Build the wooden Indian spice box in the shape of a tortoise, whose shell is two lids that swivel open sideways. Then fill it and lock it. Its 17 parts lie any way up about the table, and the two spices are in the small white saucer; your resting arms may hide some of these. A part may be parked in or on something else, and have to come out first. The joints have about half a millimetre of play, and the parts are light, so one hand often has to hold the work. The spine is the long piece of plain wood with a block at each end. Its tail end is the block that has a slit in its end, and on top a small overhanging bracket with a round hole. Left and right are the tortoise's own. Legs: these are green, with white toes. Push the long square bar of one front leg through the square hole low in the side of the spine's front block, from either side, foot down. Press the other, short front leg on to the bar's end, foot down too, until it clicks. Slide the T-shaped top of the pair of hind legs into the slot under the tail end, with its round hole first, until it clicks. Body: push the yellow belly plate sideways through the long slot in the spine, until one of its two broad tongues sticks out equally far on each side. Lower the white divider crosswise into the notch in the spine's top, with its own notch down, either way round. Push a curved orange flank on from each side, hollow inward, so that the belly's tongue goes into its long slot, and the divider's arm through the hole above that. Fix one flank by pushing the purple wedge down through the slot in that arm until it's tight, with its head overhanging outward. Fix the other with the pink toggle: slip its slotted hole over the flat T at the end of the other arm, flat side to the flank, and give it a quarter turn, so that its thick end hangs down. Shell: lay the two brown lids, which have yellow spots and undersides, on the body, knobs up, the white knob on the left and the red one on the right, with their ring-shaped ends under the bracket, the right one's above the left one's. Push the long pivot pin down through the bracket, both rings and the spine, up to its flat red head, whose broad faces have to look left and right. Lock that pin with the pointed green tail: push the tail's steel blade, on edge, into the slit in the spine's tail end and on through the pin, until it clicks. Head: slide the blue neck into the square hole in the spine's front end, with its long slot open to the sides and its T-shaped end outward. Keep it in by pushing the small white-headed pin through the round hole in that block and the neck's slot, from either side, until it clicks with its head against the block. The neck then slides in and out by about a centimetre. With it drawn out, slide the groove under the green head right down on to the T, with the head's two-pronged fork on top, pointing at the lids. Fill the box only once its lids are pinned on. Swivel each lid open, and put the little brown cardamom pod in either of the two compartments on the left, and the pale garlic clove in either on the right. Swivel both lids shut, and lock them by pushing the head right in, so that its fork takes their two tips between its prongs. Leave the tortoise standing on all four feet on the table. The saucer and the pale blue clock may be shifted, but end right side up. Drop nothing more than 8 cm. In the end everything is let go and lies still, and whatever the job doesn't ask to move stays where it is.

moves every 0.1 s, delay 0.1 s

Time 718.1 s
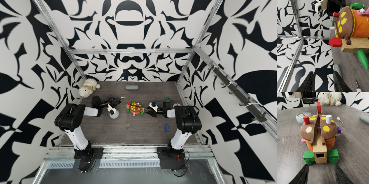C551 R521686348409531526529505596045 L460664361595505530498600490037

R513493500480509496500 L506516515469500505510
R512499499478511495500 L506523511467500505500
R514502499477513494495 L506525508467500505500
R515502501477514493495 L506526507468500505500
R517502502477515493500 L505530505467500506500
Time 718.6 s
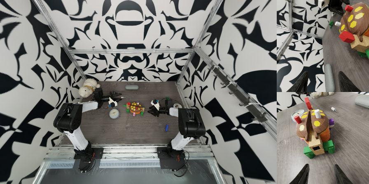C551 R526686347415545526541526587041 L462662370595518526493592460051

R518501502478516493500 L505534502466500506500
R519502499478516493500 L504535498466500507500
R519501498478516492500 L504534495466500507500
R520501497478517492500 L504531492467501507500
R520500496479517492500 L504529489467501507500
